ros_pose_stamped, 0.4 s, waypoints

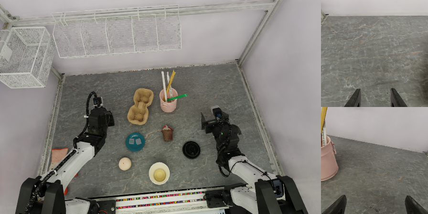R 368 -270 133, 96 8 -26, 12 -98 13, 78. L 424 246 125, 81 13 -58, 11 -99 -8, 39. Camera 54 -17 895, 43 -2 -90, -9 -100 -2
right_pose: {position: {x: 0.3683, y: -0.2700, z: 0.1332}, orientation: {x: 0.789, y: 0.088, z: 0.608, w: 0.015}}
right_gripper: {position: 0.0784}
left_pose: {position: {x: 0.4237, y: 0.2464, z: 0.1254}, orientation: {x: -0.888, y: -0.029, z: -0.456, w: 0.061}}
left_gripper: {position: 0.0387}

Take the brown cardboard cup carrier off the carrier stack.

right_pose: {position: {x: 0.3528, y: -0.2081, z: 0.1664}, orientation: {x: 0.731, y: 0.212, z: 0.643, w: -0.092}}
right_gripper: {position: 0.0779}
left_pose: {position: {x: 0.4399, y: 0.1584, z: 0.1139}, orientation: {x: -0.950, y: 0.065, z: -0.306, w: 0.018}}
left_gripper: {position: 0.0376}
